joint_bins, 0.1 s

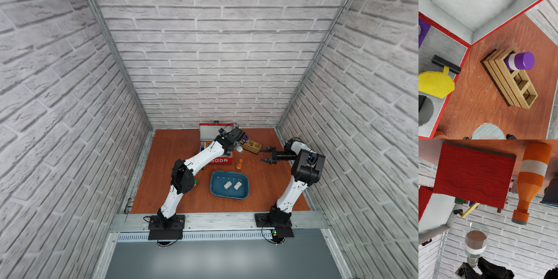R joints -24 117 84 -84 -68 47, 353 -291 148, 23 92 -33, -96 16 -22, 59. L joints -50 123 122 -48 -17 -75, 401 -101 222, 62 -30 -73, 32 -75 58, 23. Camera -124 69 906, 63 -1 -77, -2 -100 0

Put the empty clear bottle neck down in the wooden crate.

128 130 135 122 130 135 164 127 128 110 153 135 121 0
